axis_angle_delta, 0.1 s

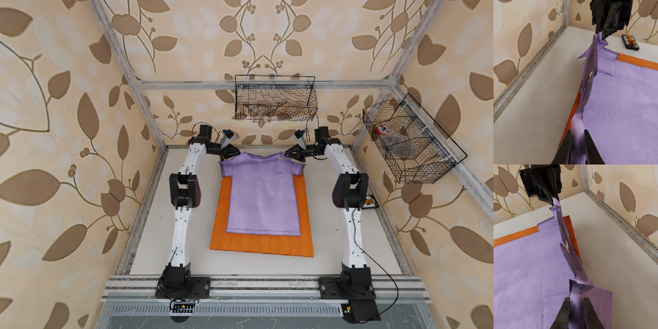R 559 -130 158, 15 93 -35, 94 -24 -24, 12. L 565 113 163, 15 -92 -37, -97 -22 14, 11. Camera -124 60 913, 63 1 -78, 1 -100 -1

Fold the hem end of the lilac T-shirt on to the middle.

right position: 0.8 -0.3 -0.6; rotation: 0.11 0.84 -0.54 3.7; gripper: 0.0
left position: 1.0 -0.1 -1.0; rotation: -0.02 0.17 0.99 2.2; gripper: 0.0
